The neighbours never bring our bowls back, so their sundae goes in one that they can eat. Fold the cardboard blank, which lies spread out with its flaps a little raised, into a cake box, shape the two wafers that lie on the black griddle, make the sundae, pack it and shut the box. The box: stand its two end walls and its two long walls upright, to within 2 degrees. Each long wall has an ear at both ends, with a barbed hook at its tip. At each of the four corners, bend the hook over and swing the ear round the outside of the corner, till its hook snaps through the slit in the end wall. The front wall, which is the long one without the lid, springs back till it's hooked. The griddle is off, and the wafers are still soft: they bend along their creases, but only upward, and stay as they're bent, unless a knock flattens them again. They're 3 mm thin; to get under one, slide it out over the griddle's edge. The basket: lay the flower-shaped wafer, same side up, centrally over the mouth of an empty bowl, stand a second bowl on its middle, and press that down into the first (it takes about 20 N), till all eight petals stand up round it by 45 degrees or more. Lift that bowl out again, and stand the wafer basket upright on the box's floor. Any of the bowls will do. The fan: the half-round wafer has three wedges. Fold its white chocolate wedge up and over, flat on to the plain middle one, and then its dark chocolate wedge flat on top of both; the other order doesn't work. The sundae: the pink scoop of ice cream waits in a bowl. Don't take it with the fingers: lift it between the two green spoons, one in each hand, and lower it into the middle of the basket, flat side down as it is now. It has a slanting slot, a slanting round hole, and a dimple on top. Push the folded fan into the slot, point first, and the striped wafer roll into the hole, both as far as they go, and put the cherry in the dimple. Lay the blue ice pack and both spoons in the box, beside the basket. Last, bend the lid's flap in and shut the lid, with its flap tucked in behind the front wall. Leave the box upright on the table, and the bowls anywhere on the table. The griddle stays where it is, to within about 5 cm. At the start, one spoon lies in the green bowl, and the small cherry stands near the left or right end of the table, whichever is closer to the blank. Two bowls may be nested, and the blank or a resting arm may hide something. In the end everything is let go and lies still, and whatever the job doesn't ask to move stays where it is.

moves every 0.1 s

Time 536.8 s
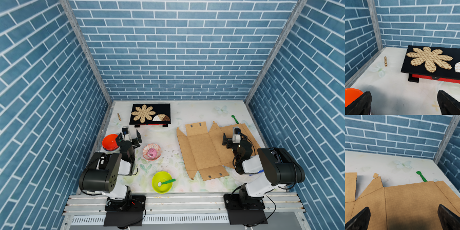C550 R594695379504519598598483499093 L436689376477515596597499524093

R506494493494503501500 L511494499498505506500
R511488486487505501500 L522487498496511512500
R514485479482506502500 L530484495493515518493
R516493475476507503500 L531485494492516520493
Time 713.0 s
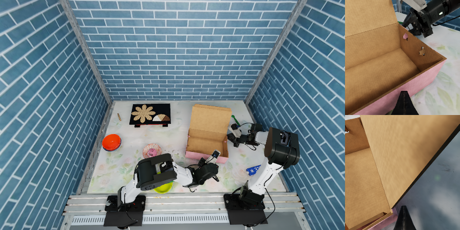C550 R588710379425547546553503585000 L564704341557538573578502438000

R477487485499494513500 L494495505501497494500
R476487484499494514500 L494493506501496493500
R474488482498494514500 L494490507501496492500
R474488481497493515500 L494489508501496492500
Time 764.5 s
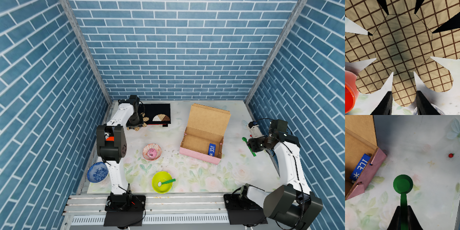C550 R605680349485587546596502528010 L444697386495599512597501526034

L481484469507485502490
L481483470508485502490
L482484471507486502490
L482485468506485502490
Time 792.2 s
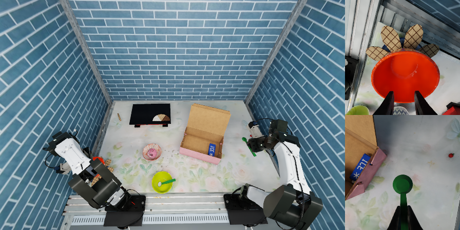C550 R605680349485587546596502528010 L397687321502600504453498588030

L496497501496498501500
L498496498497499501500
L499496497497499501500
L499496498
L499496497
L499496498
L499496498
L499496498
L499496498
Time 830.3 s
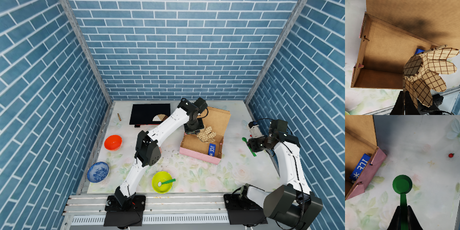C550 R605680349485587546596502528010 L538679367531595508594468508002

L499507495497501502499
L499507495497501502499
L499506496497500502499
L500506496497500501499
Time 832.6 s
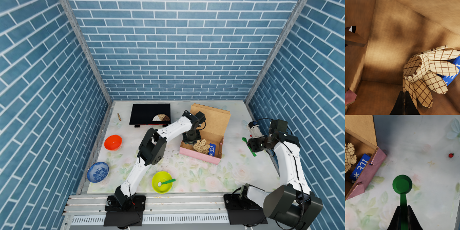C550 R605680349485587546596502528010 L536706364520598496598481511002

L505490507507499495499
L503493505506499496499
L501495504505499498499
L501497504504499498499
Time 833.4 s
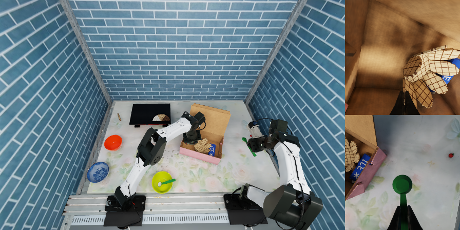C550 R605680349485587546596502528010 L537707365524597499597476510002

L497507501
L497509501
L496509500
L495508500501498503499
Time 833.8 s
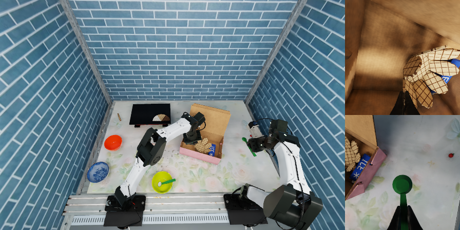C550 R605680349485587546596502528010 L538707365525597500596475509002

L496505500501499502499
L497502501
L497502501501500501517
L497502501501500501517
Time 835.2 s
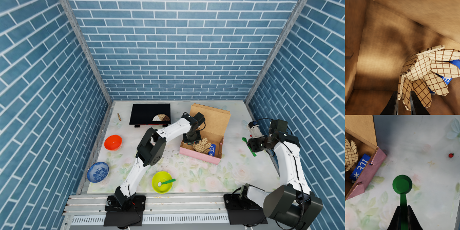C550 R605680349485587546596502528010 L538708365525597500596475509018

L488468506502498501500
L488460505
L488458504
L488458503501499501500
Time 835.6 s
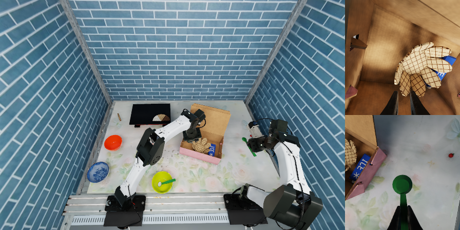C550 R605680349485587546596502528010 L537701366524597500597476510018

L492451499
L496446496501501499500
L495462495
L492485492498501503500
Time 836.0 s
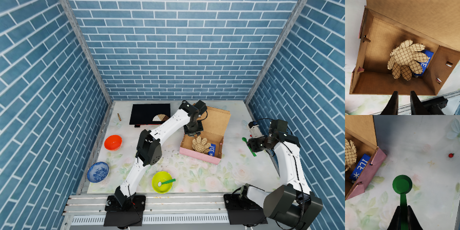C550 R605680349485587546596502528010 L537685367528596504596472509018

L490502492497501505500
L493504495498501504500
L495503498
L496502499
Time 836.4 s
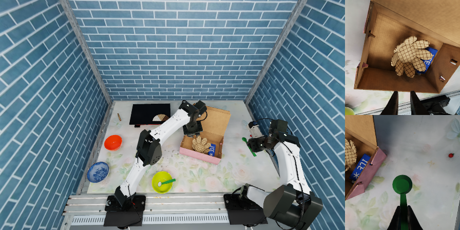C550 R605680349485587546596502528010 L536685365526597502596474510018

L496502499
L496502500
L496502500
L496502500
L496502500
L496502500
L496502500
L496502499
L497502500
L497502499
L497502500
L497502500
L497502500
L497502500
L497502500
L497502500
L497502500
L497502500
L498501499
hold
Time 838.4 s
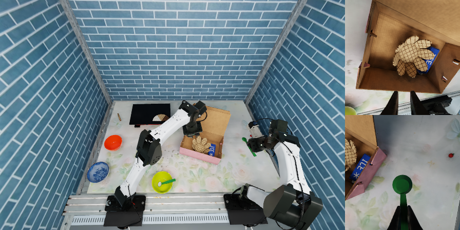C550 R605680349485587546596502528010 L535686365524597502597476509018

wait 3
L485502498500501501500
L470504496501503502500
L459501494502504501500
L468483503507504496500
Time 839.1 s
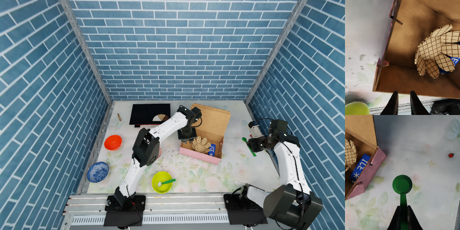C550 R605680349485587546596502528010 L525695360515599493599485508018

L471474508510504494505
L472478508510506494505
L464488502508507496500
L472490503507505497500
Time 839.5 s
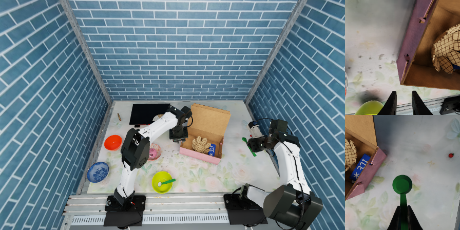C550 R605680349485587546596502528010 L513694359516599495599484503022

L472490504507506497500
L472488505508507496500
L463491502507507497500
L471488504506505497500
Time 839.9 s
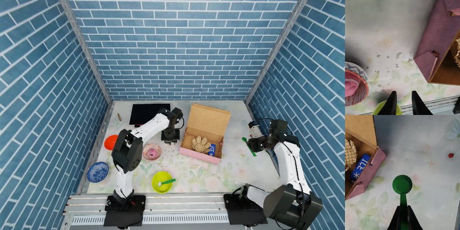C550 R605680349485587546596502528010 L502695358514599495599486498022

L472488504507506496505
L471491502506507496505
L462495498505508497500
L471491502505506497500
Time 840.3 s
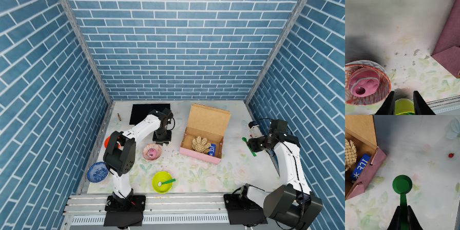C550 R605680349485587546596502528010 L490697357513599495599486493027

L472491502506507497500
L471492501506508497500
L462495498505508497500
L471492501505506497500
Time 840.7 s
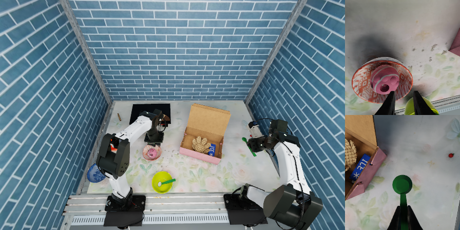C550 R605680349485587546596502528010 L479699356513599494598486488027

L472493501505507497500
L473494500505508497500
L469495498504508497500
L472494500505506497500
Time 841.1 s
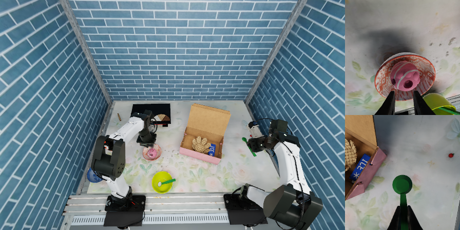C550 R605680349485587546596502528010 L469700355513599493598486484027

L479492501505506497500
L484493501505506497500
L486492503505505497500
L488493503505504497500
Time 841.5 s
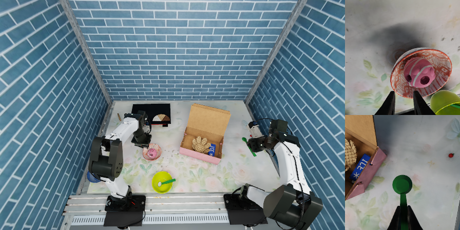C550 R605680349485587546596502528010 L463701354513599493597486480027

L491492503505503498500
L493492503505503498500
L493491503505502498500
L492491503505501498500
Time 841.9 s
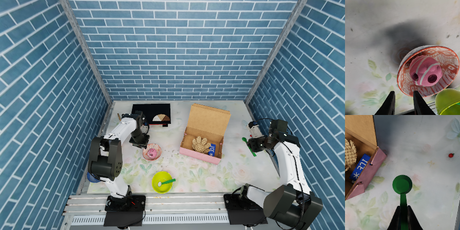C550 R605680349485587546596502528010 L460702354513599492596485476027

L492491503504501498500
L495491503504501498500
L498491503504501498500
L499491503504500498500
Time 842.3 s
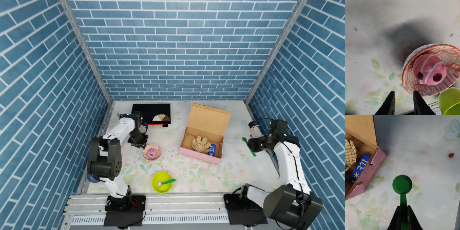C550 R605680349485587546596502528010 L458702354513599493596485475027

L500491503504500498500
L500491503504499498500
L500491503504499499500
L500491503504499499500
L500491503504499498500
L501491503504499498500
L501491503504499498500
L501491503504499498500
L501491503504499498500
L501491503504499498500
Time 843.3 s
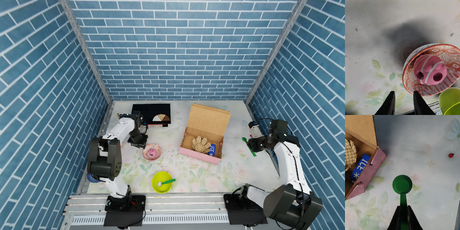C550 R605680349485587546596502528010 L458702355513599493596485475027

L501491502504499498500
L501493502503499498500
L502497501
hold
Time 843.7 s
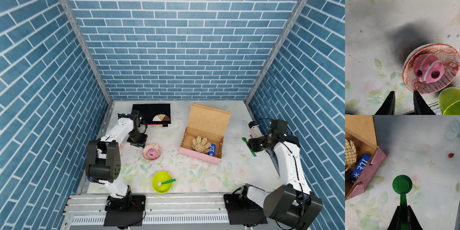C550 R605680349485587546596502528010 L458700355514599496596486475027

hold
hold
hold
hold
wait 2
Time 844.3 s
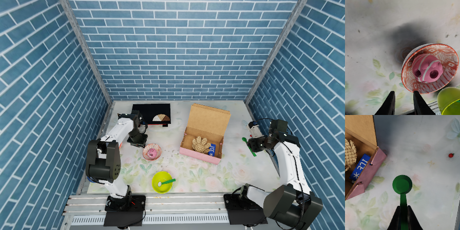C550 R605680349485587546596502528010 L458700355515599496596485475027

hold
hold
L504512498498500500500
L508524496497500499500
L509529496497500500500
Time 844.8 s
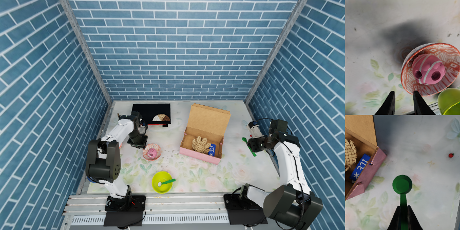C550 R605680349485587546596502528010 L458703353516599495596484476027

L508528498
L508525502
L508522503
L506521503
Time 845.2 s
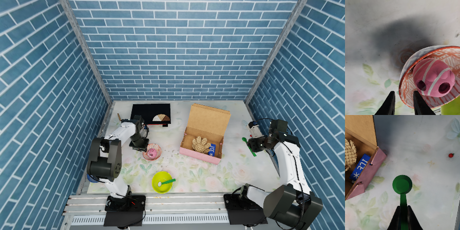C550 R605680349485587546596502528010 L460709353516599494596483476027

L505520503
L504515502
L504511501
L503508501499501500474
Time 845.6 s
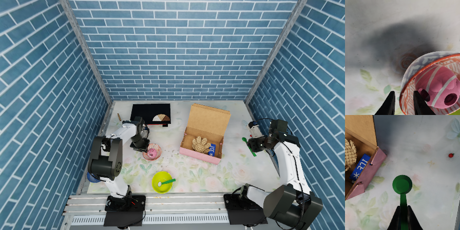C550 R605680349485587546596502528010 L460711353516599495596484476027

L503507500498501500474
L503507499498501500490
L502507499498501501495
L502507499498501501495
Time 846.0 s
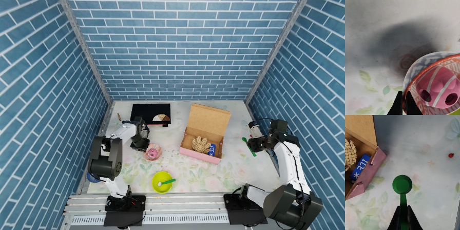C550 R605680349485587546596502528010 L460711354517598496596483476006

L502507499498501501495
L502507499
L502507499
L498505500499501502495
L495502502501501503495
L499488503501501502495
L504474505501502501495
L504464505
L502458504
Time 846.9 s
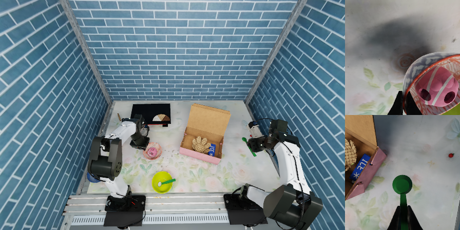C550 R605680349485587546596502528010 L460707355516599496596483476006

L505457499
L508457494
L520462487500498500496
L529467481500495500496
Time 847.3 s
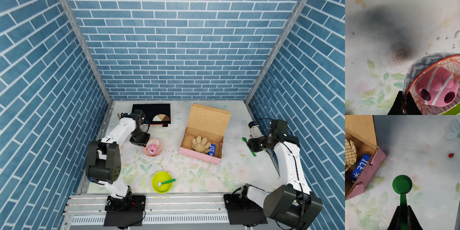C550 R605680349485587546596502528010 L463697354516599497596484476006

L536479476499493500496
L538488474498491500496
L527495482498491500496
L527498482499490501496
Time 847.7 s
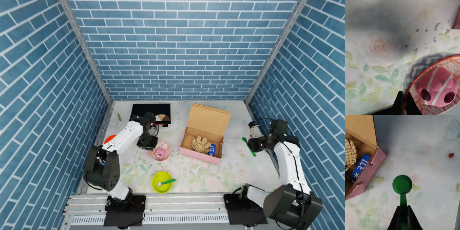C550 R605680349485587546596502528010 L474694346515599495597484480006

L531496483501490501496
L537494482502489501496
L543492481503489500496
L530493490503490499496
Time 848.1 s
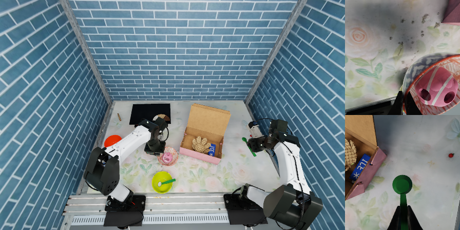C550 R605680349485587546596502528010 L485694338513599495598486485006

L530494494503489499496
L534493495503489499496
L532493497504491499496
L539493494503491498496
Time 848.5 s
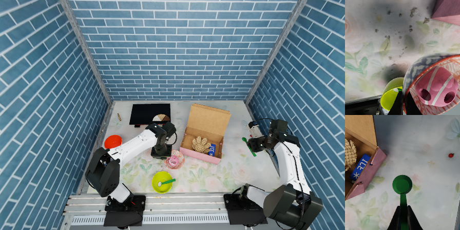C550 R605680349485587546596502528010 L493694334513599495599487492006

L542494495504490498496
L535495499504491498496
L539496497504491498496
L541496496503489498496
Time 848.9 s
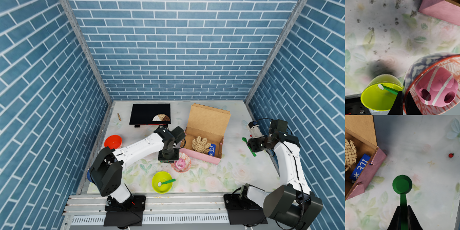C550 R605680349485587546596502528010 L502694329513599496599487499005

L536496500504491498496
L541496497504491497496
L543496495504490497496
L538496498504491497496
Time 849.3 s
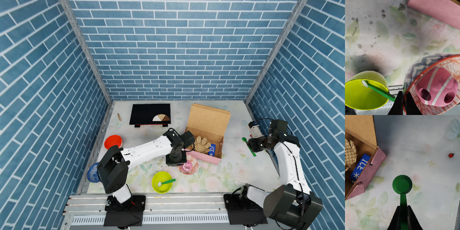C550 R605680349485587546596502528010 L512694325512599497599488505005

L542496496504491497496
L544497494504490497496
L538496497504492497496
L541497494503491498496
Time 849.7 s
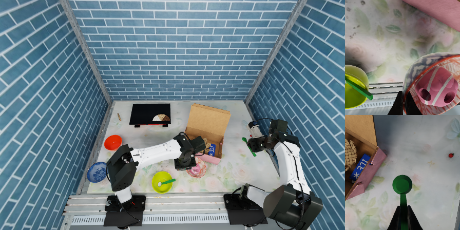C550 R605680349485587546596502528010 L522695321513599499599487511005

L542497492503490498496
L536497496503492498496
L536501494503492498496
L534503495504492498496
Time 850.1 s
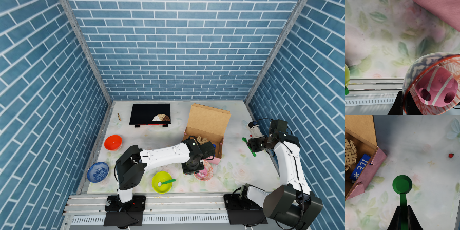C550 R605680349485587546596502528010 L531696318513599499598488518005

L534503497504492498496
L526508500504494498496
L518510502504496498496
L512511505504498499496
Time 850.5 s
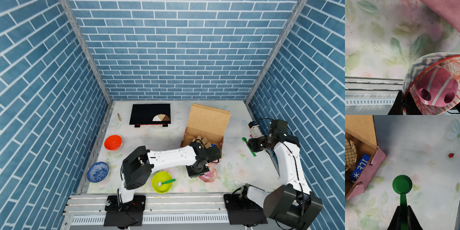C550 R605680349485587546596502528010 L536699316513599499597488523005

L510513505504499499496
L507515505503499501496
L507514506504499500496
L508512508504499499496
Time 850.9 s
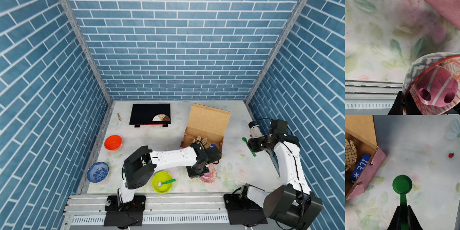C550 R605680349485587546596502528010 L536702316512599499597489523005

L508510510505500497496
L509509511505500497496
L509507509505500497496
L509503509504500498496
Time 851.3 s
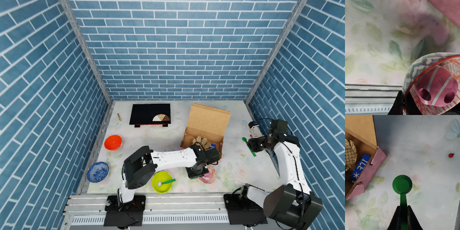C550 R605680349485587546596502528010 L536704316513599500596488523005

L508502509504500498496
L507501509504500498496
L507502508504500499496
L507502507504500499496
